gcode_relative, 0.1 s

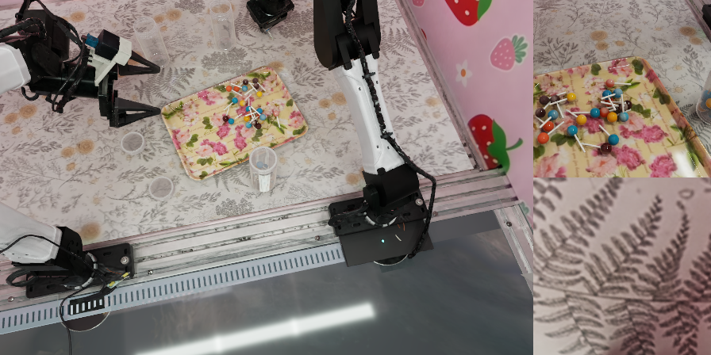R 541 -173 14, 23 10 -97, 38 -92 0, 19. L 275 97 172, -8 -93 -35, -100 8 1, 94. Camera -146 -33 710, 35 -8 -93, -20 -98 1

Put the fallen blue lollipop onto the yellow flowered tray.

T1 G91 G1 X-0.4 Y0.2 Z0.0 A0.1 B0.0 C0.2 S11.4
T2 G91 G1 X0.0 Y0.0 Z0.0 A0.0 B0.0 C0.0 S94.5
